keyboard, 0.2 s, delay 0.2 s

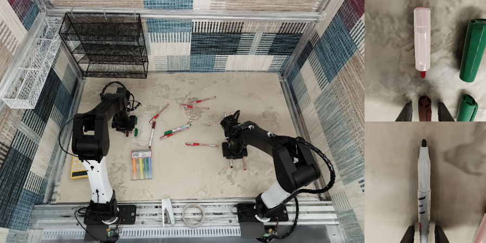R 231 964 381, 1 100 -2, 100 -1 2, 23. L -257 964 514, 0 100 -3, 100 0 0, 28. Camera 980, 1 86 51, 100 -1 0

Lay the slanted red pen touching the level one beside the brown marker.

R> d1 r17 s1 L> r34 w1 i2 x1
